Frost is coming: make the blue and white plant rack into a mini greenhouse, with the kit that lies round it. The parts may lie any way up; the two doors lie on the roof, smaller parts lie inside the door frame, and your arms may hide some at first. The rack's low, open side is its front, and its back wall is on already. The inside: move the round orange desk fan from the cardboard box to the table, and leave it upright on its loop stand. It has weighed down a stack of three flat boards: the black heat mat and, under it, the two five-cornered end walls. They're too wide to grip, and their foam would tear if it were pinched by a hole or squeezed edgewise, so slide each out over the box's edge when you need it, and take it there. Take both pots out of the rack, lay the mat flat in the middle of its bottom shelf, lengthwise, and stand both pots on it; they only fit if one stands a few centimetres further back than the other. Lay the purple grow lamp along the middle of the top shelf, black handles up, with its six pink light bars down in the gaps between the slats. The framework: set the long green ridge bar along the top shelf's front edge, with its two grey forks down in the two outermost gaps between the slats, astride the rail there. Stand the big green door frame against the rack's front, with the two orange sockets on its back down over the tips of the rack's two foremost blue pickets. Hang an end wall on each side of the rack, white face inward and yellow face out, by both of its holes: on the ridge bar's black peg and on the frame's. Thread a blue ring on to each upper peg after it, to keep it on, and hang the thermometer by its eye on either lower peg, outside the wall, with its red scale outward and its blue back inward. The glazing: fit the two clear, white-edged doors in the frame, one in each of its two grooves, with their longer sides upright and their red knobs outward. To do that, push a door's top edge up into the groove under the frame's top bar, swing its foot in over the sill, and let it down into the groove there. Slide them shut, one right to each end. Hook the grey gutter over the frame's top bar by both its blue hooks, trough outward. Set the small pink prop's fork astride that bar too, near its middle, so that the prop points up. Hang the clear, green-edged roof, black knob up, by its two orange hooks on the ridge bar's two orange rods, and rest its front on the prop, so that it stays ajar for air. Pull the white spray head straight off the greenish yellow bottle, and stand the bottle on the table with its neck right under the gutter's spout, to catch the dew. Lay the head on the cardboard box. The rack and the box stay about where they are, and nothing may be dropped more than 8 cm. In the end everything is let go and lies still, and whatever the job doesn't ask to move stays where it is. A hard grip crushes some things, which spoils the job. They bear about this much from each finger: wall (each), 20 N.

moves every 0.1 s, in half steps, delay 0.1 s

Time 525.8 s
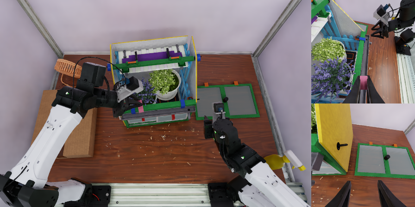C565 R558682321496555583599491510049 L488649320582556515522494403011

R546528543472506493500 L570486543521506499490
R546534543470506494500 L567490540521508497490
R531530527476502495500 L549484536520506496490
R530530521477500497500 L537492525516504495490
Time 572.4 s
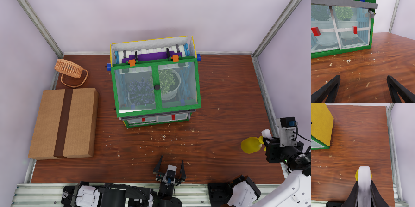C565 R597665294493575565600501509018 L519707281522507597597501478087

R445502526503476499490
R445502531503472499490
R455502527504476497490
R453502528506476496490
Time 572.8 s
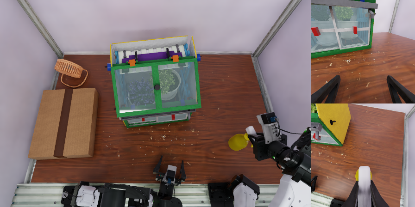C565 R584664296480575563596501529018 L519707281522507597597501477087

R447502530506474496490
R455502529508478497490
R450502529508478497490
R447504532508476497490
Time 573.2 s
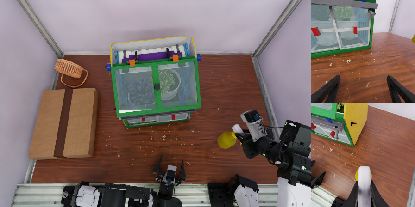C565 R574664298470575559589500545018 L519707281522507597597501477087

R449502531508476497490
R446502533509478500490
R440506535509480500490
R434506534511478501490
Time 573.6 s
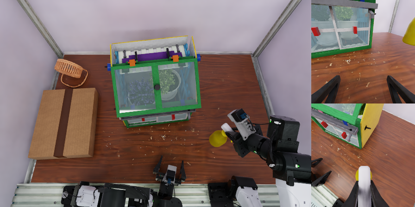C565 R564664299461574554580499560018 L519707281522507597597501477087

R430506534511478501490
R429506536513480502490
R420506536512478504490
R438504534512486504490
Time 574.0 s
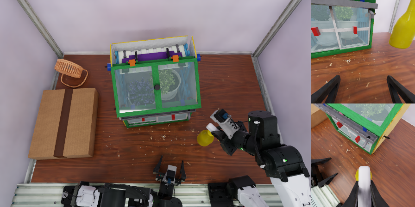C565 R551665300451574546568499573018 L519707281522507597597501477087

R442504532512488504490
R439504528512486504490
R427508522511480505490
R421508521509478504490
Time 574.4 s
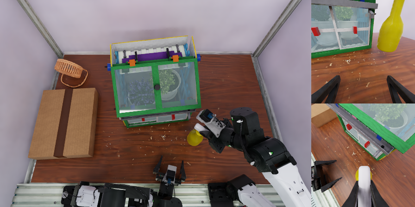C565 R541667300446574540559500580018 L519707281522507597597501477087

R415514518509478504490
R413516513509476504490
R434508516511482505490
R445512517510486507490
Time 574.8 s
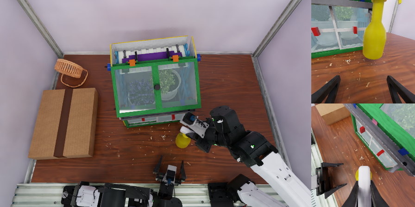C565 R529670299441575530546501589018 L519707281522507597597501477087

R452516516510490507490
R454520513508490506490
R468524511507492504490
R480522513505498503490
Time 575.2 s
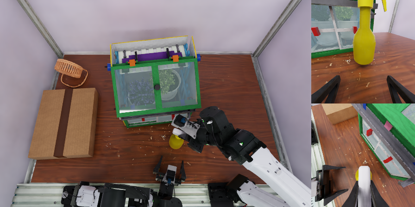C565 R523673299439575526540501592018 L519707281522507597597501477087

R488522512505500503490
R489518513505500503490
R492518512
R492518512
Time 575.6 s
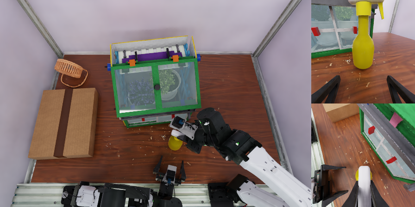C565 R522676298439575525539501592018 L519707281522507597597501477087

R493520510505500503490
R493518510
R492512512505500503490
R491508513505500503490
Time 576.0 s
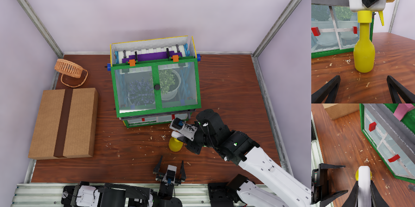C565 R523679298440576524539502592018 L519707281522507597597501477087

R491504513507500504490
R491502513507500504490
R491502513506500505490
R491502513506500505490
R492502512505500503490
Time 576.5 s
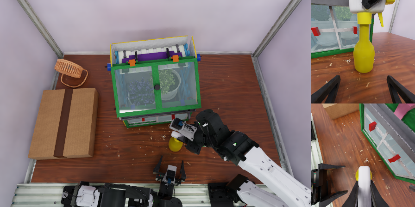C565 R522680298440576525539501592018 L519707281522507597597501477087

R493500510
R496498507
hold
hold
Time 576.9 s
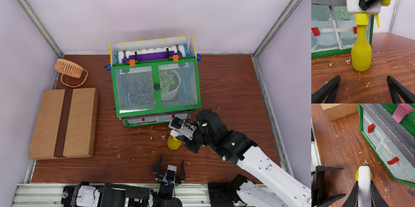C565 R521680299439575526540500592018 L519707281522507597597501477087

hold
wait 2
L511492523502504496500
L524484547501510494500
L521490566502508496500
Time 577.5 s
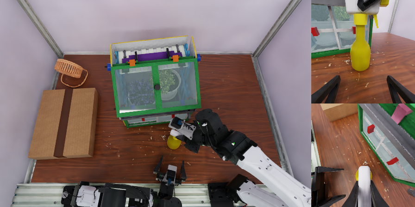C565 R521680299439574527540500592018 L520706282524507597597500476087

L516494572503506499500
L514496545502506501500
L514500534502506501500
L515500532
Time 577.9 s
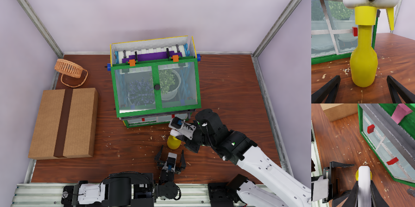C565 R521680299439574527540500592018 L520707293523507597597501477087

L515500528
L511500532501500498500
L511496528
L512496526
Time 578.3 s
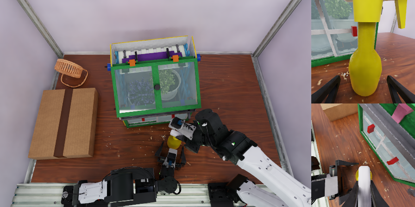C565 R521680299439575526540500592018 L520708298523507597597501476087

L511498519
L510498516501500498500
L510496516
L511494519501498498500
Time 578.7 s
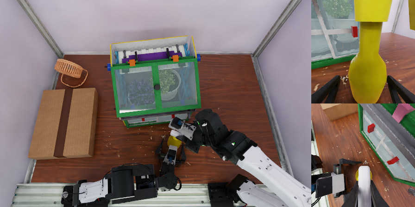C565 R521680299439575526540500592018 L521708300523507597597501477087

L507498521
L506500519
L507502512
L508500506
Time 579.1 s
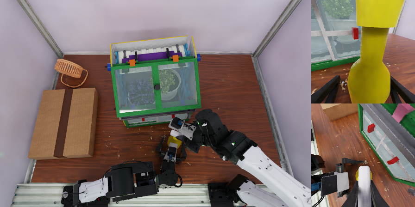C565 R522680299439575526540500592018 L521708303522507597598500478087

L509498504
L507498504
L507498504
L505500503
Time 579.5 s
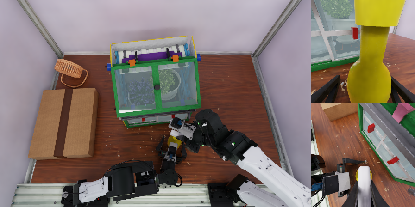C565 R522680299439575526540500592018 L521708303522507597598500478087

L504500502
hold
hold
L500502500500498500460
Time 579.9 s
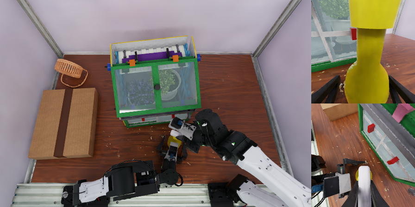C565 R522680299439575526540500592018 L522708304522507597597500478087

L500502500500498500460
L500502500500498500460
L496500500500498500460
L496500500500498500460
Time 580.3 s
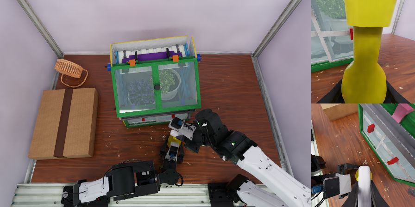C565 R521680299439575526539500592018 L522708304523507597597500477057

L496500500500498500460
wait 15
R501502498 L494516499497500510490
L493530496496502518490
R502504496 L491544496494504526490
R504504497498500499490 L487556496492506534490
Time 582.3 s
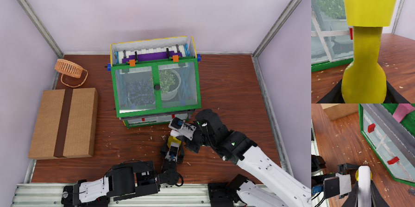C565 R522680299439575526539500592018 L522708303523507597597501477057

R505494494496500498490 L483572494490506542490
R507486490495500497490 L478590491489508550490
R507472490495500497490 L477584493490508547490
R505462489 L476580495491506545490
R504450493 L475580497490504542490
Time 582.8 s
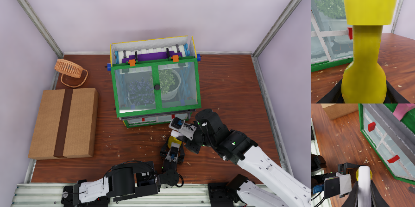C565 R522680298441577525540502592018 L523708303524507597597501476057

R500438496 L473578500491504540490
R496432500504496504490 L470578501490502538490
R495448497 L472578502491502540490
R500480491496496498490 L472578502492504543490
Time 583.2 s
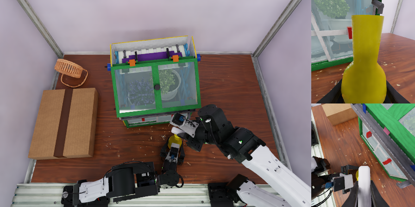C565 R522671299440575527541500591018 L523708302524507597597501476057

R500492491 L473578500491504545490
R500494496496496498490 L473578500493504546490
R496492498 L473578500493504546490
R496490500500496500490 L473578500493504546490
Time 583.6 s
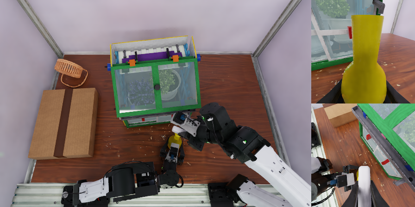C565 R522666299439575527541500591018 L523708302524507597597500476057

R493490501 L473578500493504546490
R493494501 L473578500493504546490
R496498500 L473578500492504547490
R496504498 L473578500493504546490
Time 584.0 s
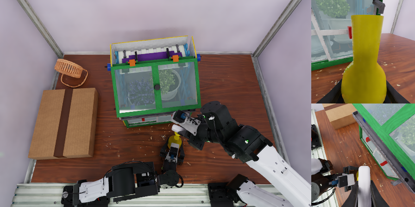C565 R522664299439574528541499591018 L523708302524507597597499476057

R496506498 L473578500493504546490
R496506498 L473578500492504547490
R497506501 L473578500492504547490
R497504501 L473578500492504547490
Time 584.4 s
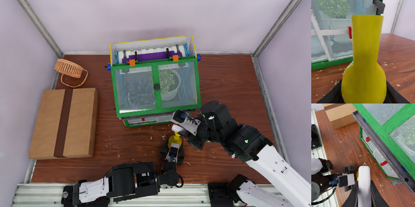C565 R522664299439574527540500592018 L523708302524507597597499476057

L473578500492504547490
L473578500492504547490
L473578500492504547490
L473578500492504547490
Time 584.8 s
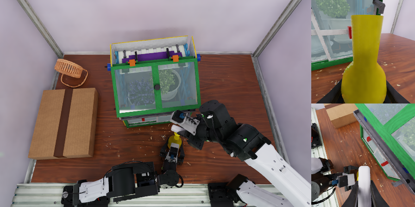C565 R521665299439575526539500592018 L523708302524507597597499476057

L473578500492504547490
R507496490498502499490 L475564501495502538490
R513492482496502496490 L479550503497500530490
R521486475494502495490 L480536504497498521490
R526480470494502495490 L483522507498498513490
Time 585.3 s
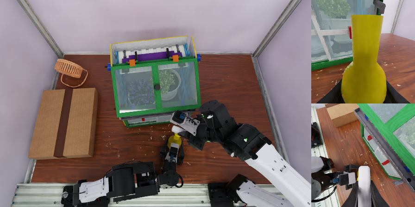C565 R522665298440576525539501592018 L523708302524507597597499476057

R528468465496502496490 L492508507501498507490
R529458463496502496490 L498494508502498501490
R528446467500502500490 L520496519501502507490
R525442468502502501490 L543496526499508511490
